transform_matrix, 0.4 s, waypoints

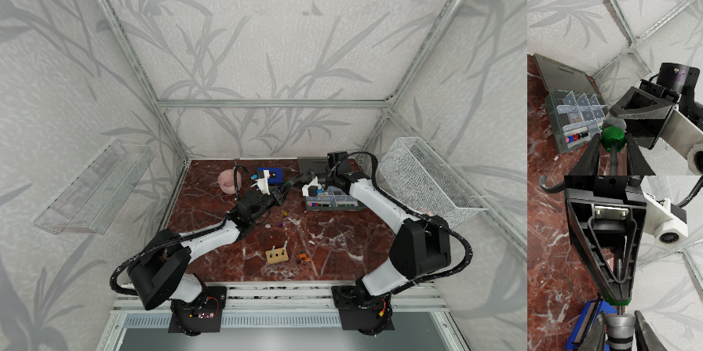R 359 -58 258, 8 96 -26, 53 18 83, 24. L 340 -32 258, 66 -75 -1, -47 -42 78, 22. Camera -45 55 798, 63 1 -77, 0 -100 -1
right matrix: -0.845 0.529 0.075 0.359 0.200 0.183 0.962 -0.058 0.496 0.828 -0.261 0.258; gripper: 0.024
left matrix: 0.589 -0.468 0.659 0.340 0.510 -0.418 -0.752 -0.032 0.627 0.779 -0.008 0.258; gripper: 0.022

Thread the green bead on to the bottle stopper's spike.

right matrix: -0.845 0.530 0.072 0.358 0.196 0.182 0.963 -0.058 0.497 0.828 -0.258 0.257; gripper: 0.000
left matrix: 0.590 -0.469 0.658 0.340 0.508 -0.418 -0.753 -0.033 0.628 0.778 -0.008 0.258; gripper: 0.021
